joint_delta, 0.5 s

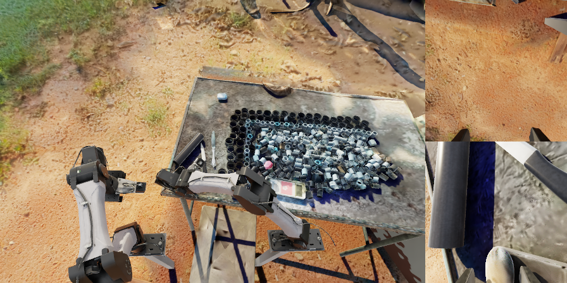R joints 69 134 104 -40 40 105, 283 131 37, 69 1 -72, -50 -73 -48, 39. L joints 19 56 61 -82 6 111, 159 349 172, 23 -3 -97, -97 5 -23, 51. Camera -159 25 955, 55 -2 -83, -3 -100 0

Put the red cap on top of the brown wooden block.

R465350456424399290501 L500500500500500500501
